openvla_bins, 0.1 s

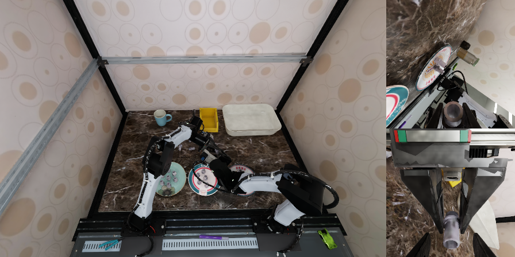R 136 135 862, 0 -53 85, 48 -74 -47, 48. L 130 118 882, 86 50 11, 50 -75 -45, 22. Camera 877, 0 -62 -78

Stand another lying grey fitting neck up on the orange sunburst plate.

128 128 128 128 128 128 122 128 128 128 128 128 129 42
